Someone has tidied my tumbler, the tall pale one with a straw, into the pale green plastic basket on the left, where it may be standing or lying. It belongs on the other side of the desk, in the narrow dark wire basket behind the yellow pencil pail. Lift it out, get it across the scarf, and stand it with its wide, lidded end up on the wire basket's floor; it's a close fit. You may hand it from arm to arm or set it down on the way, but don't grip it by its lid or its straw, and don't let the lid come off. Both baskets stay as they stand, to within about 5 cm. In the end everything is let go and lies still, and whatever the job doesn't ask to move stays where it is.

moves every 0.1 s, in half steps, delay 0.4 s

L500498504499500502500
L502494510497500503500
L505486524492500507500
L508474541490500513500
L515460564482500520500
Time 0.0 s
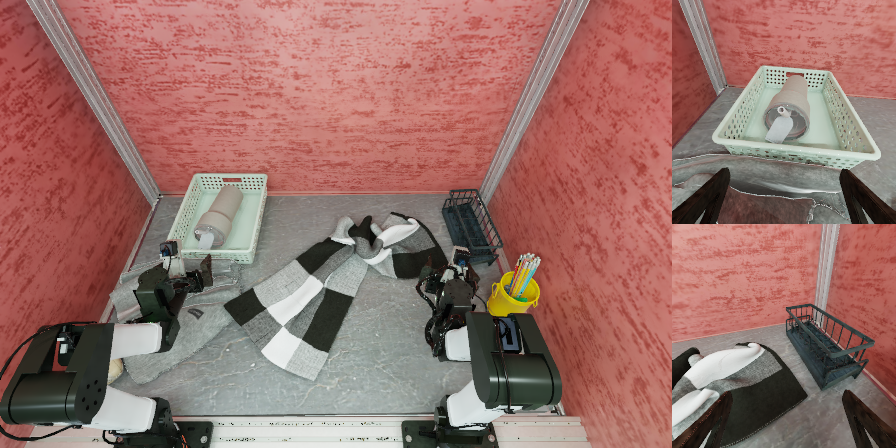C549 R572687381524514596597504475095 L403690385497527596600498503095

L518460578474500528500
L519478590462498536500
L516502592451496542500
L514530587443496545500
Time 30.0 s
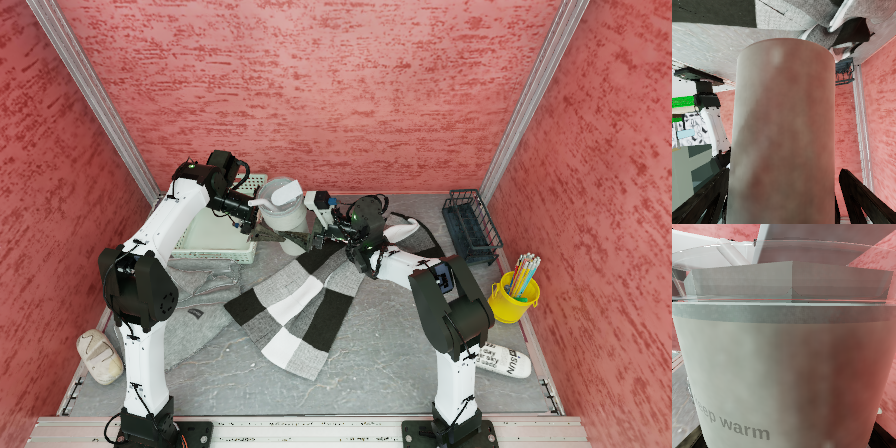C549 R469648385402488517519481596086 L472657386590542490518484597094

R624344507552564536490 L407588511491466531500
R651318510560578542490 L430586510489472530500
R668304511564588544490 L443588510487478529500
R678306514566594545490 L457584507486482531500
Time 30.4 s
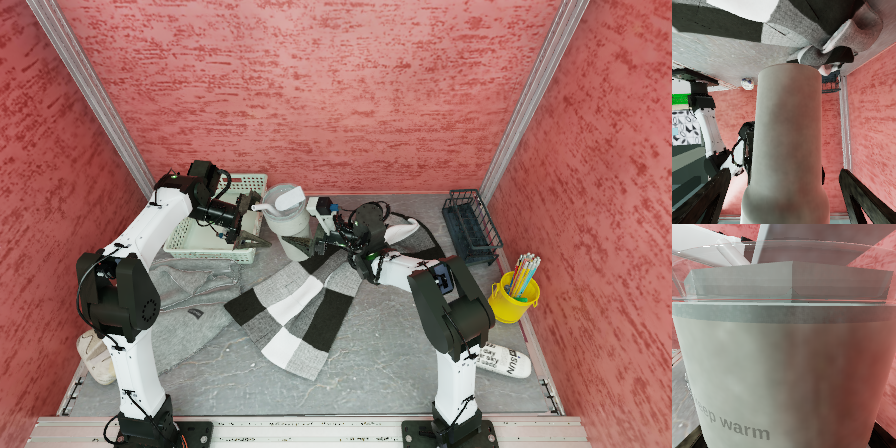C549 R473656386404492526527487595086 L459660385591541501504488599094

R684316514562598543490 L464582506486486531500
R687326513559600544490 L468580503484486530500
R690330511557600543490 L468580503483486532500
R692332507558600541490 L467580501483486532500
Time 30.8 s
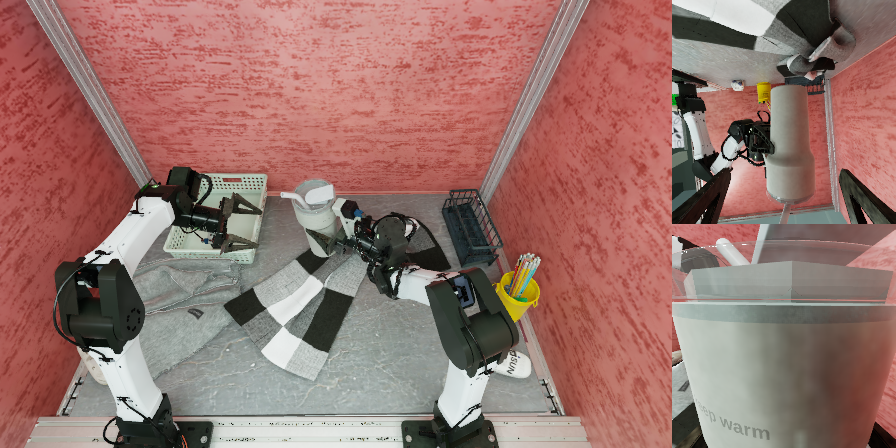C549 R490654391417487555556485581086 L453661386591541508498487599094

R696332502558602541490 L467582501483488532500
R697336496559602540490 L467582501483488532500
R696346493557600539490 L469582501483488532500
R694360497554600537490 L467582501483488532500
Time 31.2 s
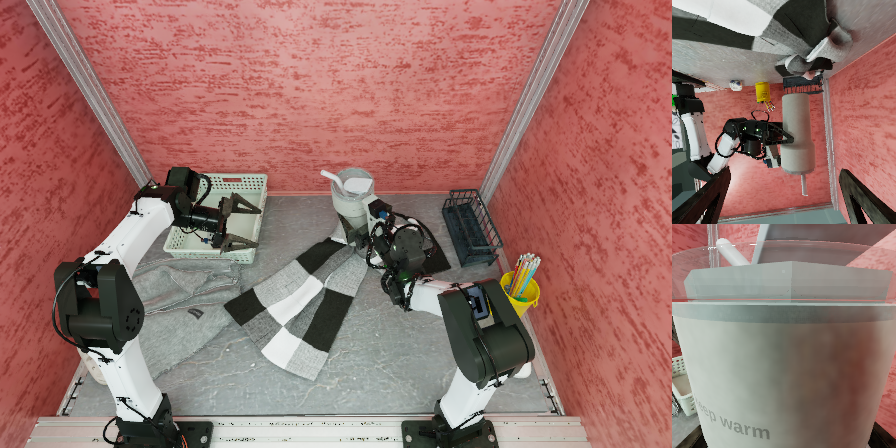C549 R512653400450483585587487548086 L453661386591540509497486599094

R691374504550600535490 L467582501483488532500
R687380507549600533490 L467582501483488532500
R683384503551598529490 L467582501483488532500
R679388501549596526490 L469582501483488532500
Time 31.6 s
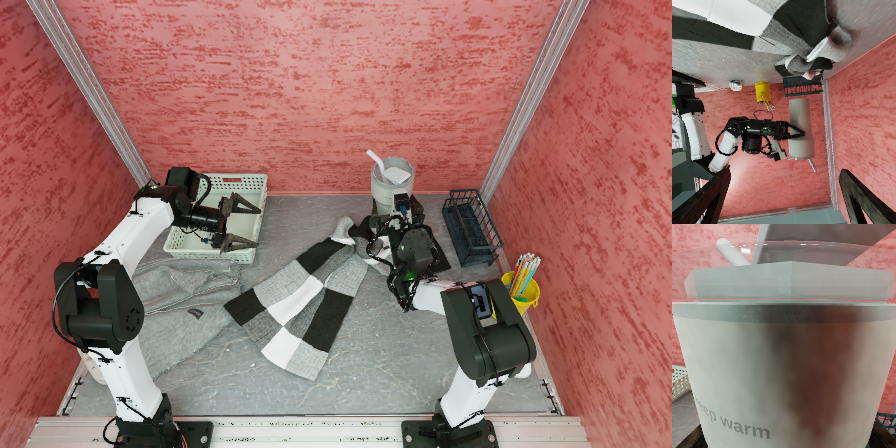C549 R536652407495479598600490503086 L453661386591540509497486599094

R676394498546594525490 L469578501483488532500
R666402495543590521490 L472568505489488530500
R656412493538586519490 L474562508491490529500
R636422491533570515490 L474562508493490530500
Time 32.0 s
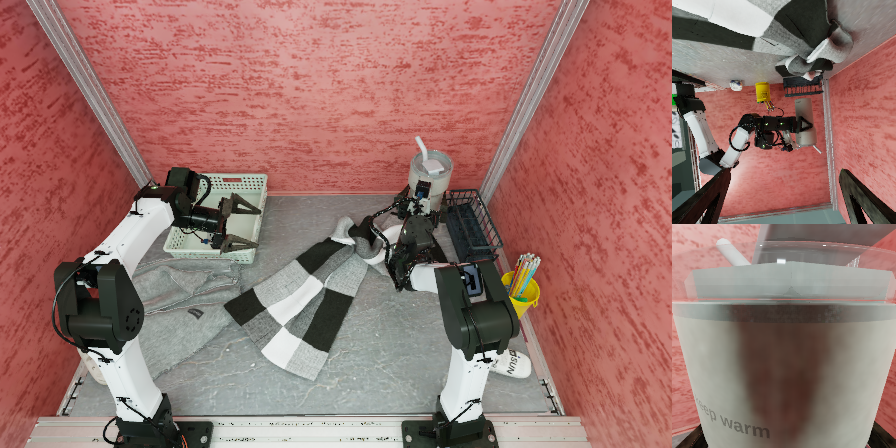C549 R561654417543480588589494456086 L453662386591541508497487599094

R619432489528554510490 L474558510493490530500
R596434486525536507490 L474558510493490530500
R577428489527524503490 L475558511493490530500
R552424486528514501490 L475558511493490530500
